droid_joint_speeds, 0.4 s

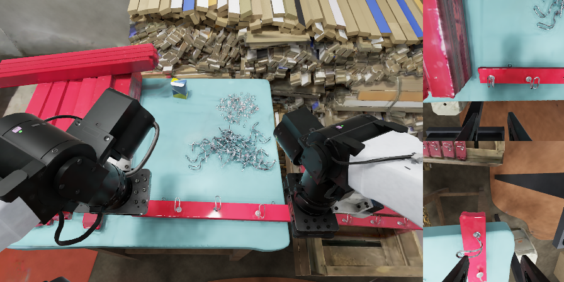R joints 22 80 46 -64 0 112, 162 -163 67, -14 -5 -99, -99 1 14, 59. L joints -28 66 51 -68 -5 -26, 182 151 132, 16 2 -99, -2 -100 -2, 34. Camera 56 5 569, 48 1 -88, 1 -100 0

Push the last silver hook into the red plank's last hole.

[-0.01, 0.00, -0.01, 0.01, 0.00, -0.01, 0.37, -0.01, -0.01, -0.01, 0.00, -0.01, 0.00, 0.64]
